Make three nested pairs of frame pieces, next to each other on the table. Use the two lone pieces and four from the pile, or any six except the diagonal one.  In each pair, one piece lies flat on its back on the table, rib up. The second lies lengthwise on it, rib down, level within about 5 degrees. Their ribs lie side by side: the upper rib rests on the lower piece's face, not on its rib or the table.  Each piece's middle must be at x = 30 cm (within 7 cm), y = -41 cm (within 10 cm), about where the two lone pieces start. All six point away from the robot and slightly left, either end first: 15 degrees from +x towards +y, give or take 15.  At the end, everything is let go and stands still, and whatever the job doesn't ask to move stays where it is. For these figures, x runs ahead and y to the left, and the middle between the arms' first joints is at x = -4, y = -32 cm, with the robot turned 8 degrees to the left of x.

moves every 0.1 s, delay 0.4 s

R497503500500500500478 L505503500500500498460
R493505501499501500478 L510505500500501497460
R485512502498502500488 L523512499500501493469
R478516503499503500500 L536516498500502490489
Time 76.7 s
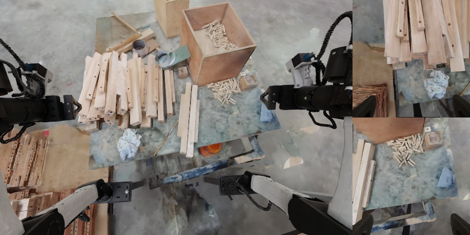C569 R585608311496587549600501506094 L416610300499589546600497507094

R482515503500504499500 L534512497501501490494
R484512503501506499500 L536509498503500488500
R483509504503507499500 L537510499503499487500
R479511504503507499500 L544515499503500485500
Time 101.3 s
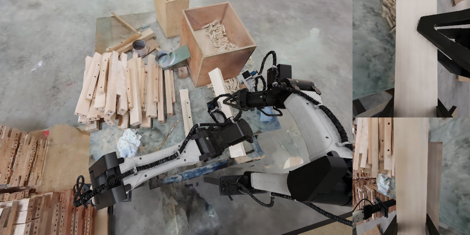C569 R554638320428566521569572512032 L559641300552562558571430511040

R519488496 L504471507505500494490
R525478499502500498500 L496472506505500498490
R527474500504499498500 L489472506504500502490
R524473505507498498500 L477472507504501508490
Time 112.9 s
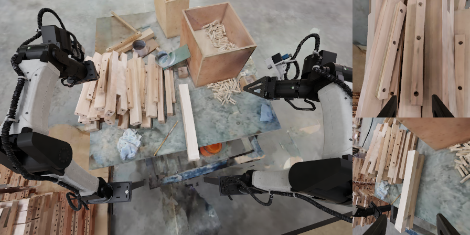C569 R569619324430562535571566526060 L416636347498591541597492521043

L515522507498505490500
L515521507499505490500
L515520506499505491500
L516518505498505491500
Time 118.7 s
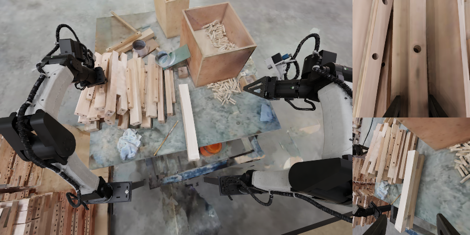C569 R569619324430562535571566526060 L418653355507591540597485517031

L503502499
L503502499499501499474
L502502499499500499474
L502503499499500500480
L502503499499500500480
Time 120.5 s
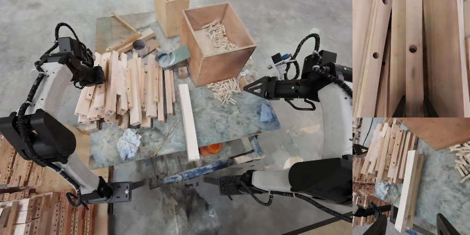C569 R569619324430562535571566526060 L418651353508593536597485517019

L525435488510502501490
L534438483512503501490
L542437479513505500490
L539440481514505499490
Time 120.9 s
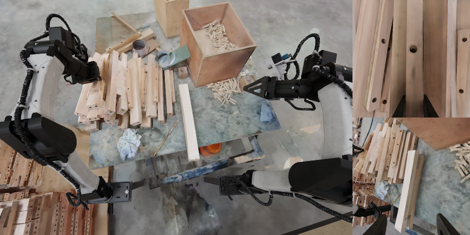C569 R569619324430562535571566526060 L418640349506595532597487521019

L542441480514507498490
L543451478513505498490
L542461475510502500490
L542464473510499500490
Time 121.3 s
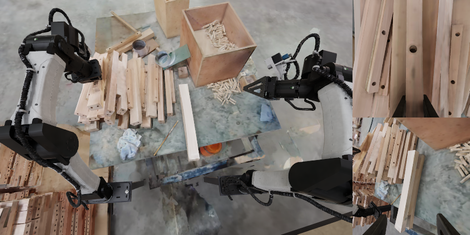C569 R569619324430562535571566526060 L425634345502595532597490521019

L526463483512497501490
L522463484513495502490
L522464485514494503490
L527465483515494503490
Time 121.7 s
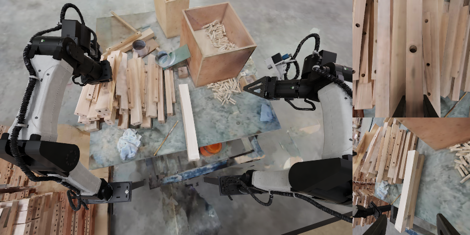C569 R569619324430562535571566526060 L441630339508594533599488512019

L521464489516495502490
L523464491517495501490
L523466492517494501490
L527468490517493502490
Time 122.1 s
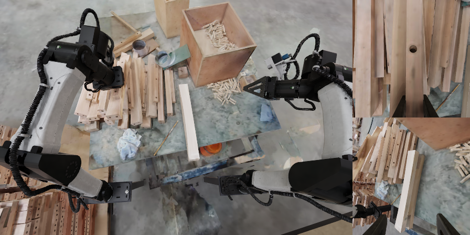C569 R569619324430562535571566526060 L449629333506595532599490512019

L520467493517494501490
L522468494517494500490
L521468494517493500490
L525469492518492500490
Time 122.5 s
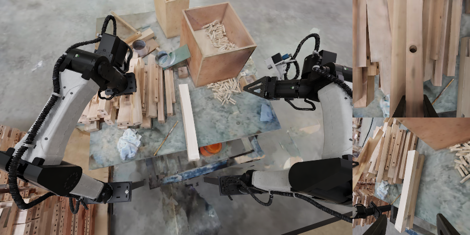C569 R569619324430562535571566526060 L461630327504594533599493510019

L519469495517494499490
L521471495517494499490
L521472496517493499490
L525474495517492500490
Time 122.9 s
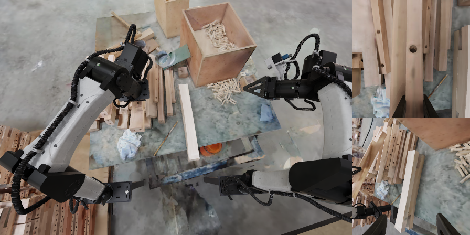C569 R569619324430562535571566526060 L472631322502594535599495509019

L520475497516493499490
L522479498515493499490
L523484501514492500490
L529488500515492501490
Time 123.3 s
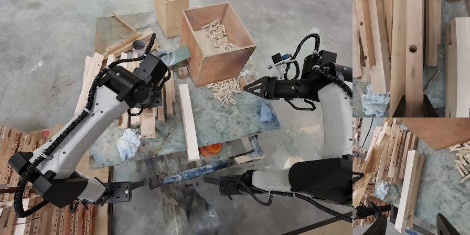C569 R569619324430562535571566526060 L482631317501592538600496507019

L523486504514493500490
L526482503515494498490
L527478505516493497490
L533478505517493498490
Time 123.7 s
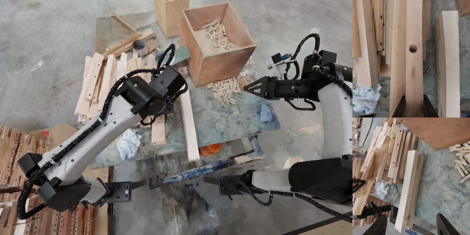C569 R569619324430562535571566526060 L491633312499592540600498508019

L525477506516494498490
L526481503515494498490
L525482503515493499490
L531484503515493499490
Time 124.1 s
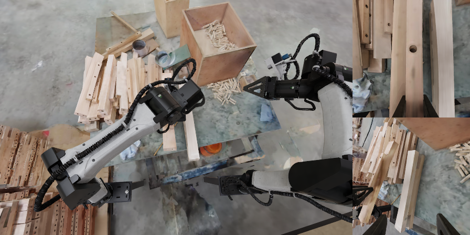C569 R569619324430562535571566526060 L500637308497591541600500507019

L521482504514494500490
L520484500513495500490
L520484501514494501490
L526487502515494501490
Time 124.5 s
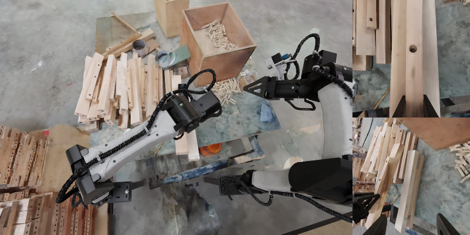C569 R569619324430562535571566526060 L513641306498590544600499507019

L518485504514494501490
L517489502513495501490
L518490504513495500490
L524492505514495500490
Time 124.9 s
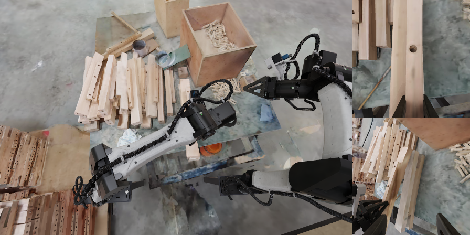C569 R569619324430562535571566526060 L524645303497589546600500507019

L524500506514495501490
L521504504512496501490
L514502505512496501490
L507489509512496500490
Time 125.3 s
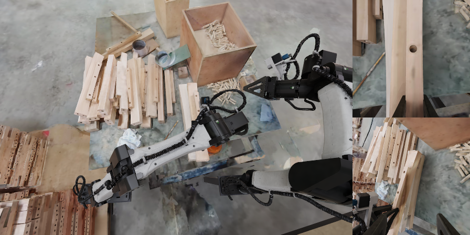C569 R569619324430562535571566526060 L533651300496588548600500508019

L505484512513495498490
L504482513514496497490
L504484513514496498490
L503488512513497499490
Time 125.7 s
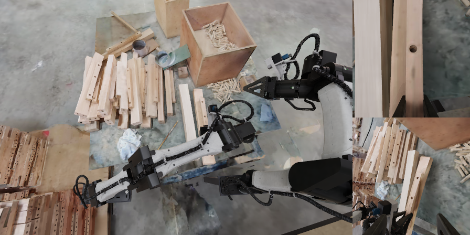C569 R569619324430562535571566526060 L539662298494588547600503507019

L501490511513497500490
L500489510512497500490
L498488510512497500490
L498488511512497500490
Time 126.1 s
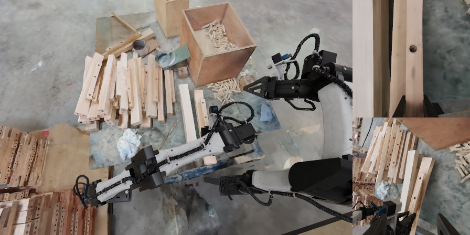C569 R569619324430562535571566526060 L541664298494588548600502508019

L497489511512497500490
L498487511512497500490
L498483511512497500490
L498479511512497499490
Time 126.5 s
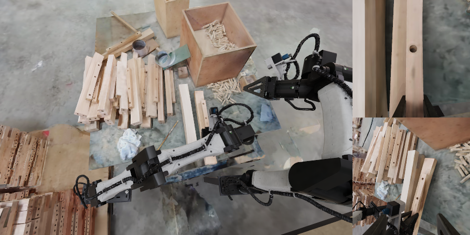C569 R569619324430562535571566526060 L542668298494588548600502508019

L498479511512497500490
L497479511512497500490
L497478510512497500490
L497478510512497500490
